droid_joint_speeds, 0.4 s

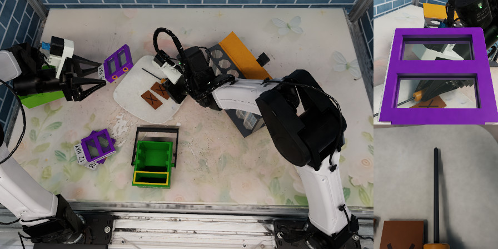R joints 39 132 83 9 -13 -12, 433 89 27, 44 64 -63, 83 -56 0, 17. L joints 18 114 74 -57 80 85, 376 253 155, 27 -95 -18, -93 -30 20, 60. Camera 14 -2 709, 38 3 -93, 3 -100 -3

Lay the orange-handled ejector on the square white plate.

[0.00, 0.00, -0.01, 0.01, 0.00, 0.00, 1.00, 0.00, 0.00, 0.00, 0.00, 0.00, 0.00, 0.79]
